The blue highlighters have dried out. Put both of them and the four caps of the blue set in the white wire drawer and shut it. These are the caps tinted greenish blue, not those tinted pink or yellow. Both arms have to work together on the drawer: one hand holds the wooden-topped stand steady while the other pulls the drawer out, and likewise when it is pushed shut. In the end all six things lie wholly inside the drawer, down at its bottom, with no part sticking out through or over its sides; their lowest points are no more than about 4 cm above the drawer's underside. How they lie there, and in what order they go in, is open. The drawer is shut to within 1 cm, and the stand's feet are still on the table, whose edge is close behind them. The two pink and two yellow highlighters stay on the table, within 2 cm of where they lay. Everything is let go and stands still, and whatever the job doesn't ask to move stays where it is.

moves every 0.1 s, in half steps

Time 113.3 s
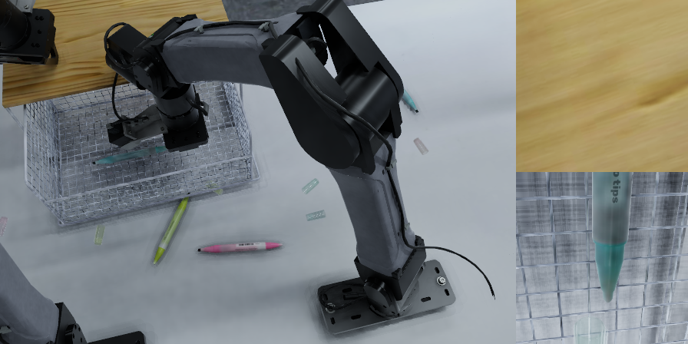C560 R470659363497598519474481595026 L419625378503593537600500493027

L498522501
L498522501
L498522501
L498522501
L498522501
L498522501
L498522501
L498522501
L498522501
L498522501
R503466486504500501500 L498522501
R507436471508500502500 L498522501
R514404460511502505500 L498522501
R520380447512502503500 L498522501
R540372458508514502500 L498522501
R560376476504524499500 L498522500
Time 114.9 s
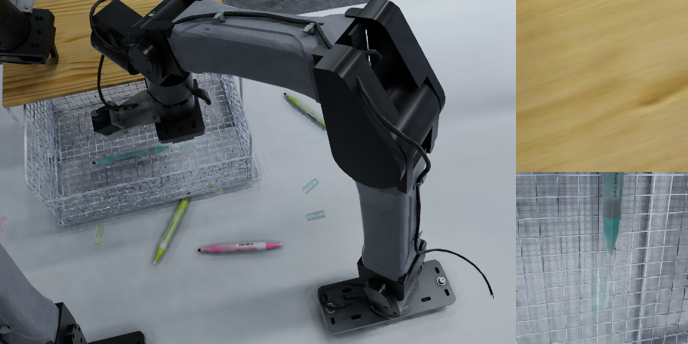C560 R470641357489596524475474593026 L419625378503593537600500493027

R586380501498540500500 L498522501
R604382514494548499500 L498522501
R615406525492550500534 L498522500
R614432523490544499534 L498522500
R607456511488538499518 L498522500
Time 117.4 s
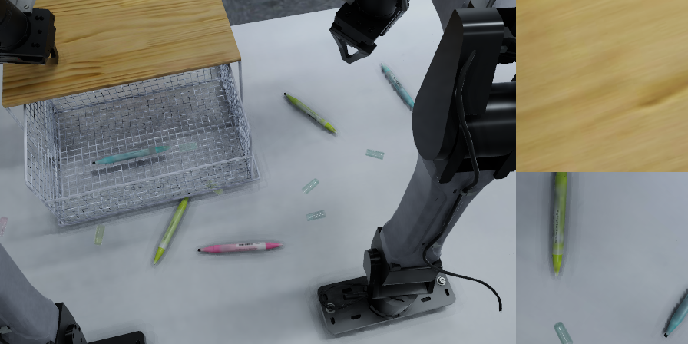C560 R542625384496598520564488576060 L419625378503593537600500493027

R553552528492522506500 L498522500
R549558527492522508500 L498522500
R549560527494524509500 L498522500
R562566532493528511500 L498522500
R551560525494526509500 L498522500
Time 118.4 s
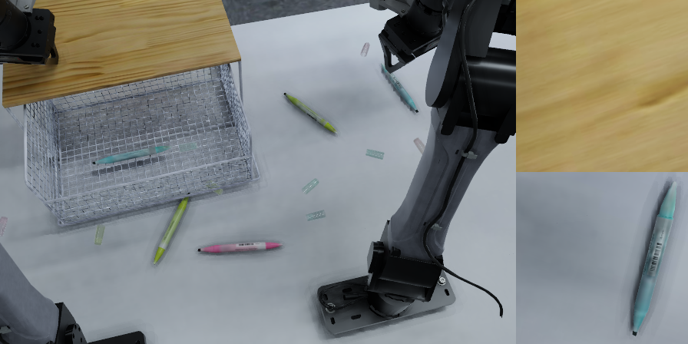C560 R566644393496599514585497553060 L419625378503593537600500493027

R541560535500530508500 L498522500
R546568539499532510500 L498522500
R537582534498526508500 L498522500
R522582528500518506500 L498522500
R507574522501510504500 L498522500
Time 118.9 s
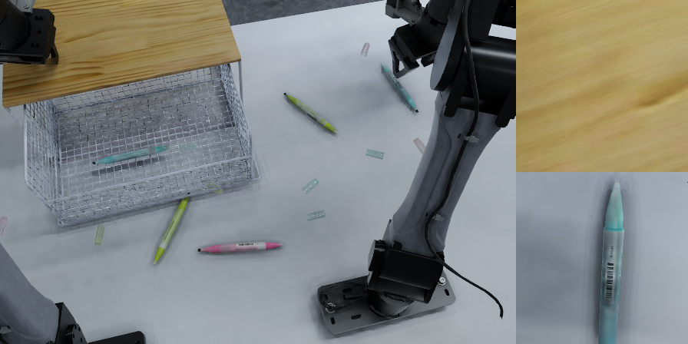C560 R573654399496599515591498541060 L419625378503593537600500493027

R499560512501508504500 L498522500
R495562503497506505500 L498522500
R494562499494506507500 L498522500
R492564498494506507500 L498522500
R491562494494506507500 L498522500
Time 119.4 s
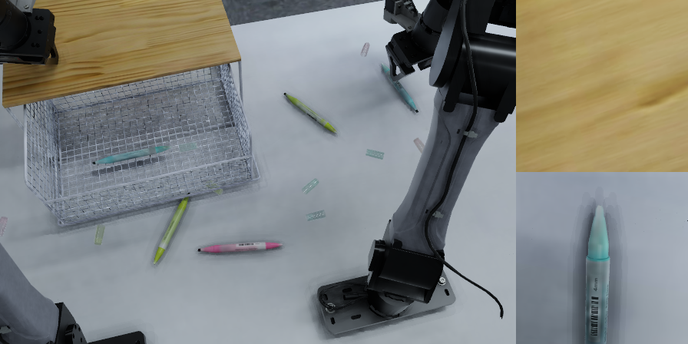C560 R574660402496599517591497540060 L419625378503593537600500493027

R490556491494504507500 L498522500
R489552493494504507500 L498522500
R491552494494504507500 L498522500
R490554491492504506500 L498522500
R488550489492504506500 L498522500
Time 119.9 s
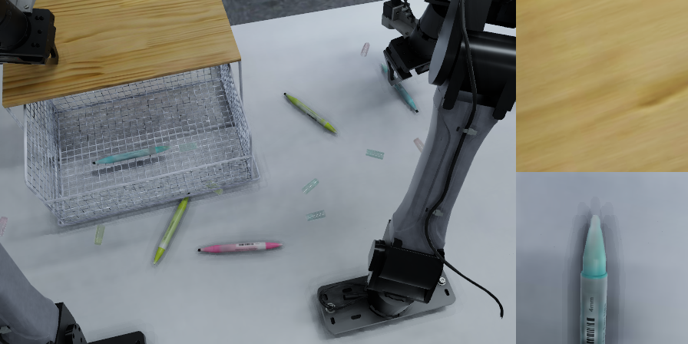C560 R574664403496598517591497540060 L419625378503593537600500493027

R489544487492504506500 L498522500
R489538485492504506500 L498522500
R491536485492504506500 L498522500
R489536485492504506500 L498522500
R491532485493504504500 L498522500
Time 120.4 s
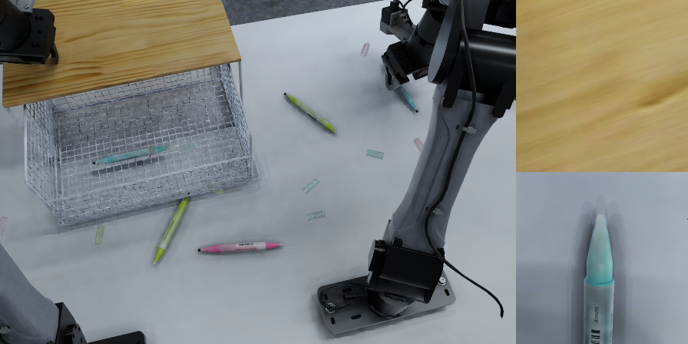C560 R573668402495599515592499539060 L419625378503593537600500493027

R494520490495504503500 L498522500
R499506498 L498522500
L498522500
L498522500
L498522500
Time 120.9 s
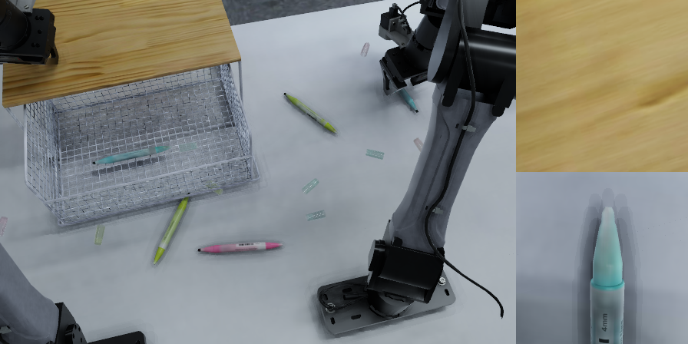C560 R573669401494599514593500538060 L419625378503593537600500493027

L498522500
R500498500500498500460 L498522500
R500498500500498500460 L498522500
R500498500500498500460 L498522500
R500498500500498500479 L498522500
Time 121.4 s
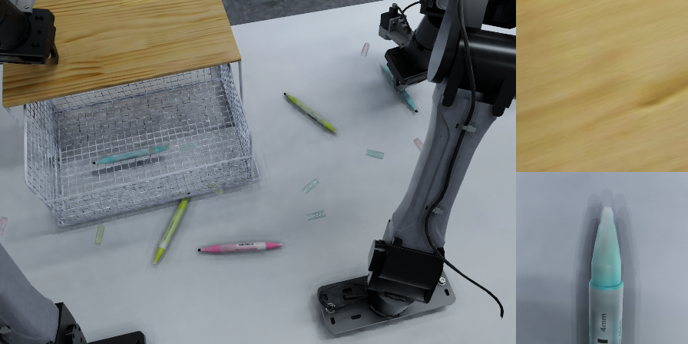C560 R573669401494599514593500538012 L419625378503593537600500493027

R500498500500498500489 L498522500
R500498500500498500489 L498522500
R500498500500500500489 L498522500
L498522500
L498522500
L498522500
L498522500
L498522500
L498522500
L498522500
L498522500
R476468488502488499490 L498522500
R453436474504476499490 L498522500
R430400459507468498490 L498522500
R410368450509460498490 L498522500
R403356444509458498490 L498522500
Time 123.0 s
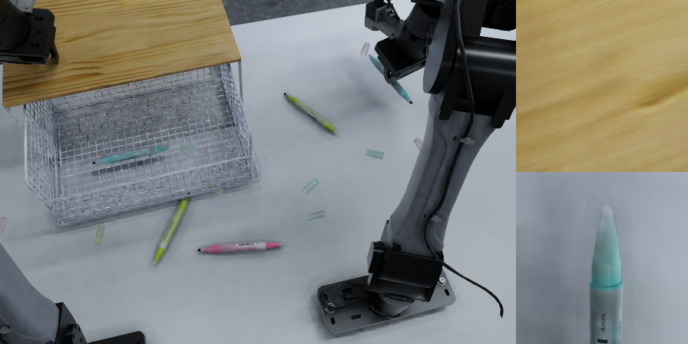C560 R563657398493598518586497550012 L419625378503593537600500493027

R405364435507458498490 L498522500
R406380424500460498490 L498522500
R405386420499460498490 L498522500
R399390420499460498490 L498522500
R396388424502460499490 L498522500
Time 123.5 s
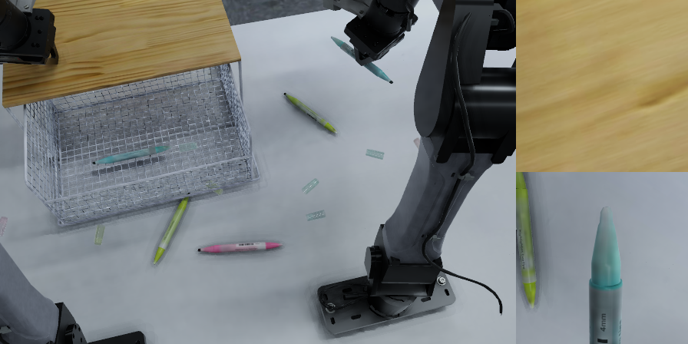C560 R544636388489598519571494570012 L419625378503593537600500493027

R406402433505464497490 L498522500
R417420436505468497490 L498522500
R429436440503472495490 L498522500
R452450455503480495490 L498522500
R451452457506480493490 L498522500
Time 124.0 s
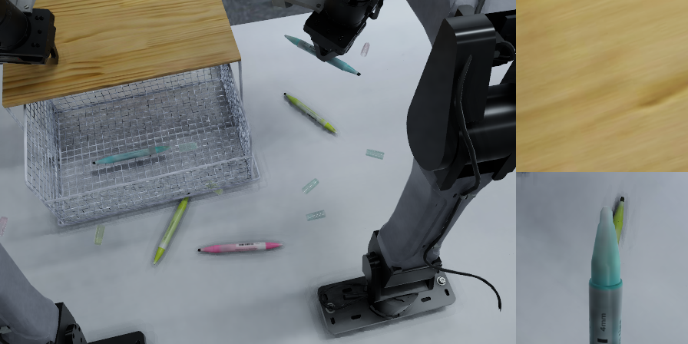C560 R526625380485597517555493583012 L419625378503593537600500493027

R447452458508480492490 L498522500
R436448453508476492490 L498522500
R452452463510484492490 L498522500
R456458464510486492490 L498522500
R456462462511486490490 L498522500
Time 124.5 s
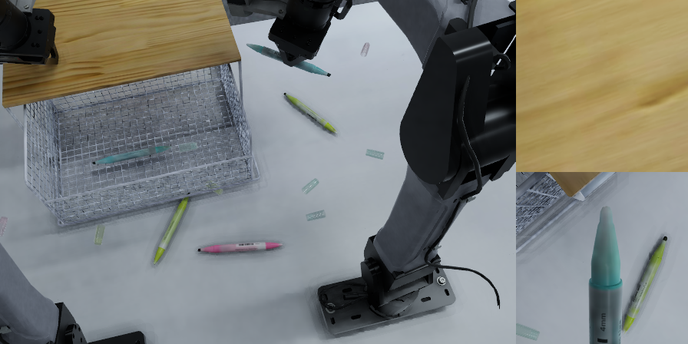C560 R512622373483597516539492592012 L419625378503593537600500493027

R441460458511482490490 L498522500
R455462468513488491490 L498522500
R458464471513488491490 L498522500
R456470470511488490490 L498522500
R443470465511484490490 L498522500
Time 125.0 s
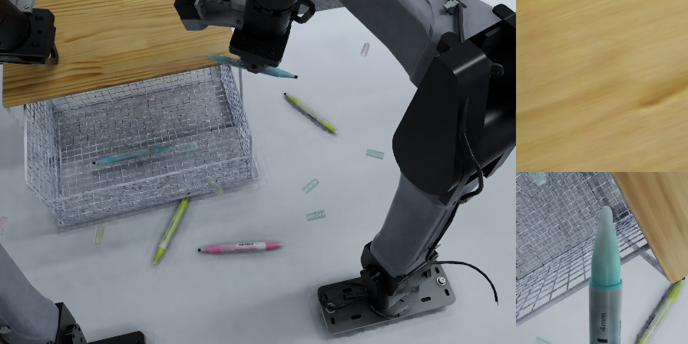C560 R498617366482597518524487596012 L419625378503593537600500493027

R455476474508488492490 L498522500
R454492478507488489490 L498522500
R452500479505488487490 L498522500
R437502473508484485490 L498522500
R450498479509488490490 L498522500
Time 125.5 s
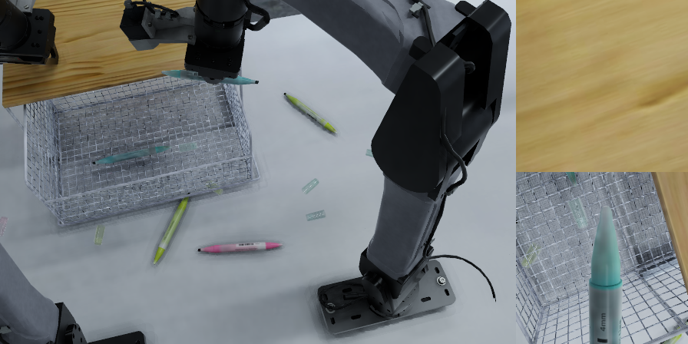C560 R483616360482597517509485598012 L419625378503593537600500493027

R456512487511488490490 L498522500
R454524492514488493490 L498522500
R440536493516482494490 L498522500
R447534499516486496490 L498522500
R450546508517484496490 L498522500
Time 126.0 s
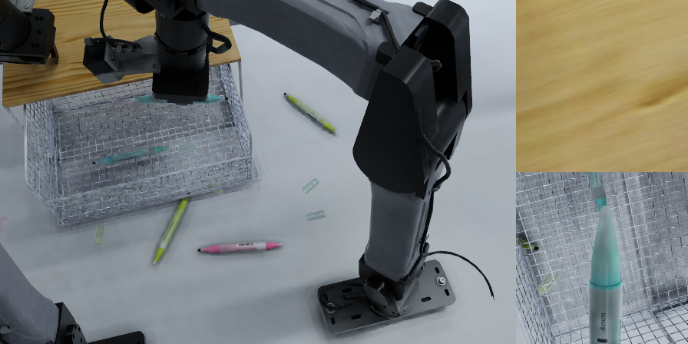C560 R473621354482597517497483598012 L419625378503593537600500493027

R451556514521482499490 L498522500
R443568514523476500490 L498522500
R449554516523480500490 L498522500
R447554522524478502490 L498522500
R448556526526476504490 L498522500
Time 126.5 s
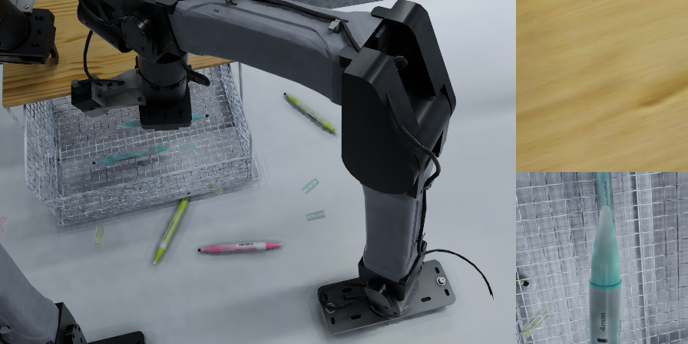C560 R465633354480596519485477596012 L419625378503593537600500493027

R448566524526474503490 L498522500
R453576531522480502490 L498522500
R460574537518488503490 L498522500
R470550536516494504490 L498522500
R480542538516498504490 L498522500
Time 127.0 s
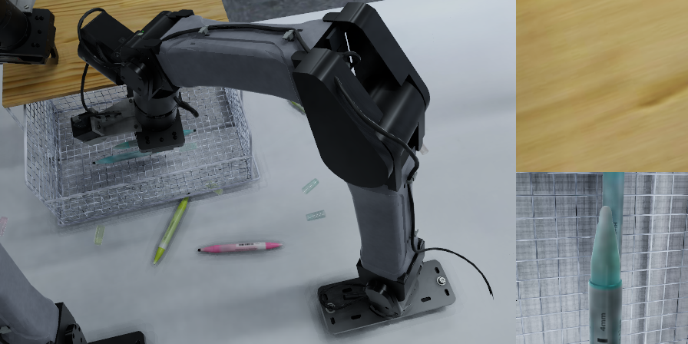C560 R459647355477595521475473593012 L419625378503593537600500493027

R486536538514500503490 L498522500
R489540536512500501490 L498522500
R494542533511500499490 L498522500
R498530531511502499490 L498522500
R501522529510502501490 L498522500
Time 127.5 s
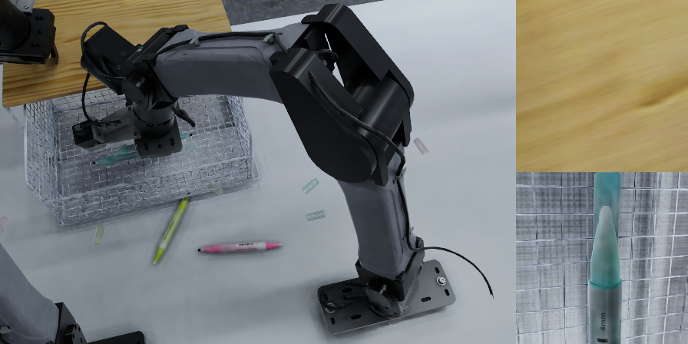C560 R457654358476594522474471592012 L419625378503593537600500493027

R501518529510502501490 L498522500
R503522528509502498490 L498522500
R503526528509502498490 L498522500
R504526524507502498490 L498522500
R504522524507502498490 L498522500
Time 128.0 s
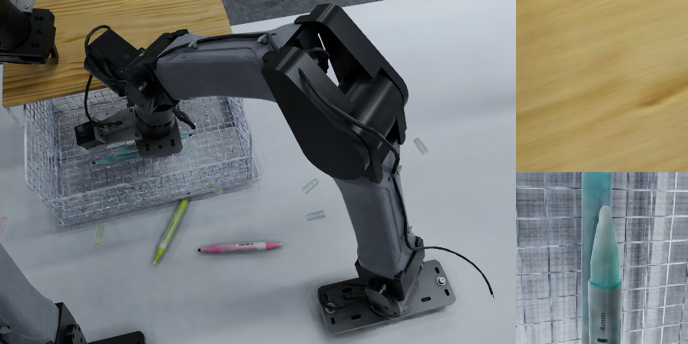C560 R456657359475594523474470592012 L419625378503593537600500493027

R504520524507502498490 L498522500
R505516522507502498516 L498522500
R505512520509502498516 L498522500
R506508518507502498513 L498522500
R506508516507502498500 L498522500
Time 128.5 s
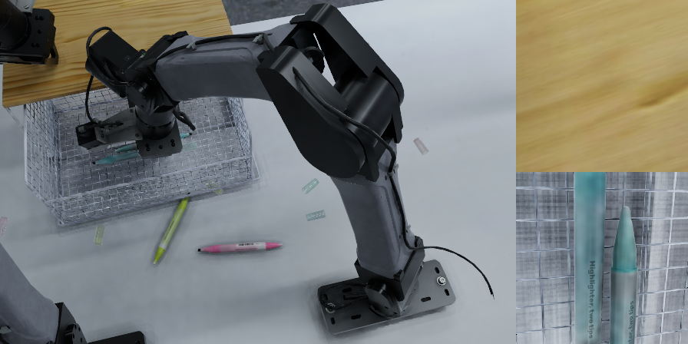C560 R456658360475594524474470592027 L419625378503593537600500493027

R507508514507502498500 L498522500
R506508516507502498500 L498522500
R509508515507502498500 L498522500
R507506512505502497500 L498522500
R504504507 L498522500
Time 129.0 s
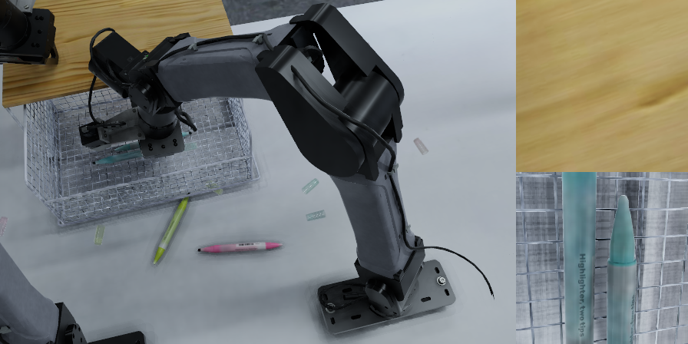C560 R456659362476594526475468591027 L419625378503593537600500493027

R501500504 L498522500
L498522500
L498522500
L498522500
L498522500
R501468488 L498522500
R504438474 L498522500
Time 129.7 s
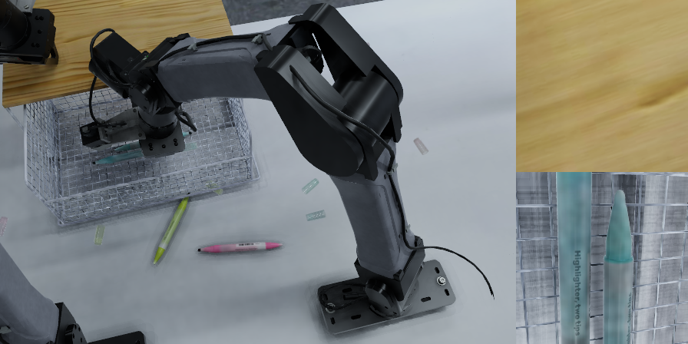C560 R457659362477594526475468591027 L419625378503593537600500493027

R509406463 L498522500
R515372456 L498522500
R531348450497510505500 L498522500
R553346445491518504500 L498522500
R591364445482530497500 L498522500
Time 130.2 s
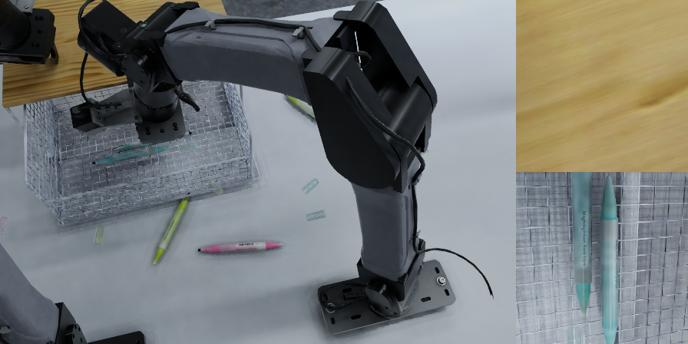C560 R461641358477594526478469592027 L419625378503593537600500493027

R616382443473538491500 L498522500
R623406447471538491500 L498522500
R621422455471538491500 L498522500
R614434457471534493500 L498522500
R581446457476524498500 L498522500
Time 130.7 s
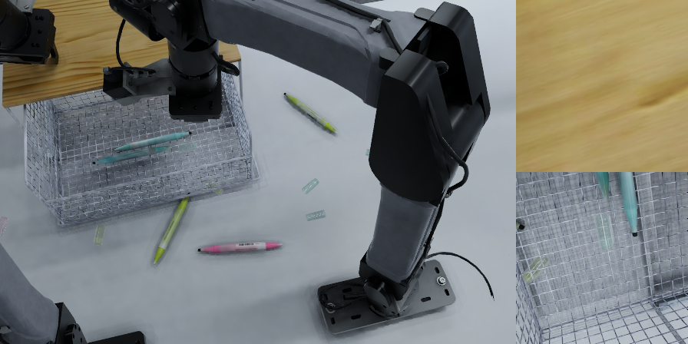C560 R480628355489597520495480598027 L419625378503593537600500493027

R579452458481522501534 L498522500
R582458461484522504534 L498522500
R598460463484524504518 L498522500
R582470463485518502500 L498522500
R579484465485518500500 L498522500
